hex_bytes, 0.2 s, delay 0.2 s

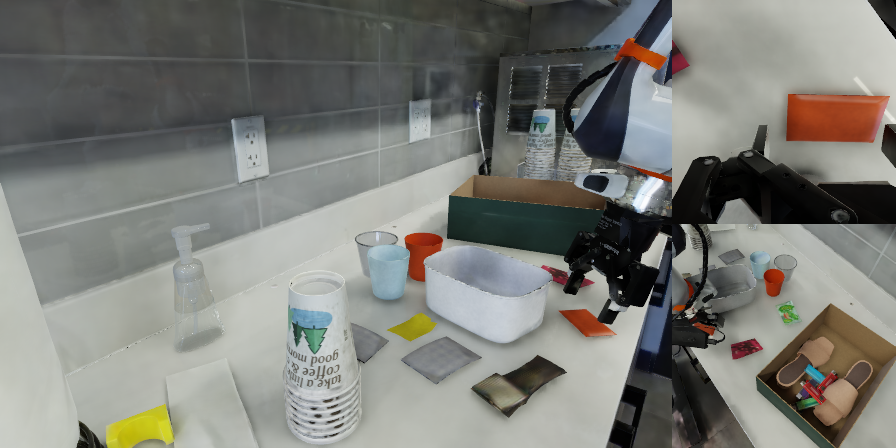R 380 347 571, -30 95 0, 7 2 -100, 80. Camera 373, -1 32 95, 100 4 0

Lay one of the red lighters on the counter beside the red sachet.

7D671962883081F98F0EB
